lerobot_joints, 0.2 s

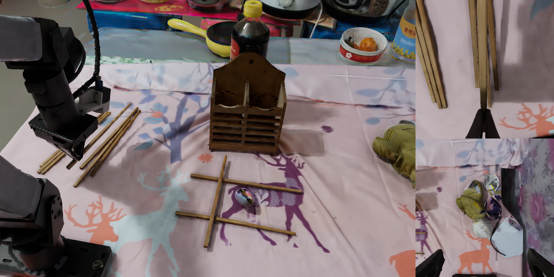R joints -12 78 98 -84 -6 -12, 278 -354 297, 43 0 -90, 1 -100 0, 93. L joints 8 70 41 -57 0 23, 183 334 57, 5 0 -100, -26 -97 -1, 5. Camera -238 1 554, 71 14 -69, 19 -98 0
{"right_j1.pos": -12.4, "right_j2.pos": 78.3, "right_j3.pos": 97.6, "right_j4.pos": -84.1, "right_j5.pos": -5.5, "right_j6.pos": -11.8, "right_grip.pos": 100, "left_j1.pos": 7.7, "left_j2.pos": 70.4, "left_j3.pos": 40.6, "left_j4.pos": -57.4, "left_j5.pos": 0.2, "left_j6.pos": 22.7, "left_grip.pos": 6}

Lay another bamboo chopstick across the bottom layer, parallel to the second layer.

{"right_j1.pos": -12.4, "right_j2.pos": 78.3, "right_j3.pos": 97.6, "right_j4.pos": -84.1, "right_j5.pos": -5.5, "right_j6.pos": -11.8, "right_grip.pos": 100, "left_j1.pos": -15.1, "left_j2.pos": 59.4, "left_j3.pos": 36.4, "left_j4.pos": -64.8, "left_j5.pos": 0.6, "left_j6.pos": -1.6, "left_grip.pos": 0}
